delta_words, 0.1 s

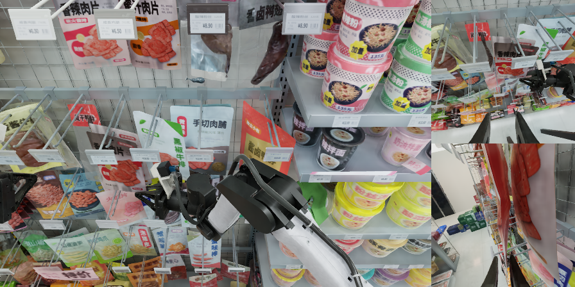R -207 633 474, -97 0 25, 24 24 94, 11. L -327 371 307, 15 54 83, 99 -1 -17, 25. Camera 1908, 0 68 73, 100 0 0

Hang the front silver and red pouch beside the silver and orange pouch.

R right 23 up 7 near 4 ccw 1 tipright 3 close 1 L right 0 tipaway 0 open 1
